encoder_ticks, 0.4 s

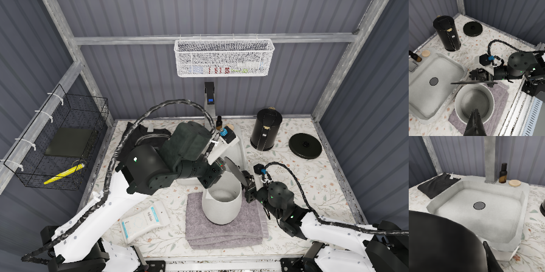R joints 41 68 19 34 9 8, 287 -89 148, 82 51 -26, 50 -86 -9, 15. L joints -55 80 108 -67 1 1, 197 14 386, 42 -64 -64, -84 -55 -1, 0. Camera -124 64 888, 64 -1 -77, -2 -100 -1
2518,2821,2260,2436,2149,2135,15,1419,2962,3274,1282,2061,2061,0

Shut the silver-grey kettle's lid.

2514,2869,2229,2480,2128,2131,0,1414,3013,3313,1277,2049,2041,0
